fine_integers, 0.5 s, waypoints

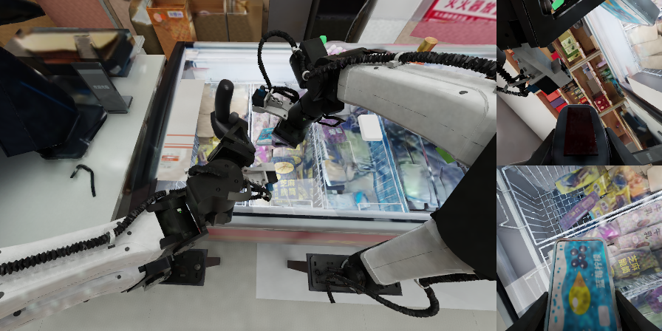R 327 -54 97, 12 35 -93, 93 -38 -2, 60. L 270 54 182, 98 -11 -16, -8 52 -85, 43. Camera 23 10 545, 42 3 -90, 4 -100 -2
32722,-5396,9653,-23907,-16027,-4400,6027,27034,5450,18204,-8079,16123,-8350,4333

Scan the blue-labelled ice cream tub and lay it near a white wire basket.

26861,-8121,12855,-23661,-17772,-2206,5734,27034,5450,18193,-8078,16125,-8349,1963
